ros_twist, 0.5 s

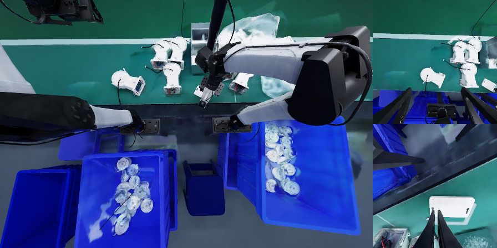R 168 -122 35, -1 -2 -100, 48 88 -3, 7. L 277 299 316, 49 2 -87, 3 -100 0, 95. Camera -84 3 569, 17 -1 -99, -2 -100 0

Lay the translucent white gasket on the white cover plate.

right_twist: {linear: {x: -0.002, y: -0.001, z: -0.025}, angular: {x: 0.00, y: 0.00, z: 0.00}}
right_gripper: {position: 0.000}
left_twist: {linear: {x: 0.000, y: 0.000, z: 0.000}, angular: {x: 0.00, y: 0.00, z: 0.00}}
left_gripper: {position: 0.095}
